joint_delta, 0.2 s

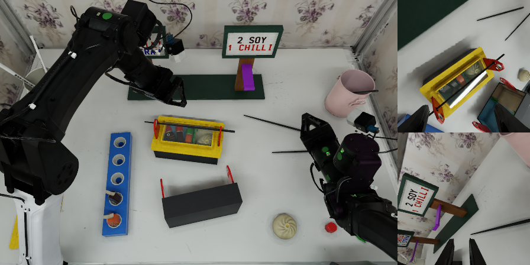R joints 2 73 18 39 -5 56, 364 -276 143, 96 12 -26, -15 -55 -82, 16. L joints -21 129 130 -80 27 11, 412 62 172, -1 -48 -88, -58 -72 40, 80. Camera 8 -9 717, 49 0 -87, 0 -100 0

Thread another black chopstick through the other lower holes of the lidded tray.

R415513507530600198501 L502503497499498500501
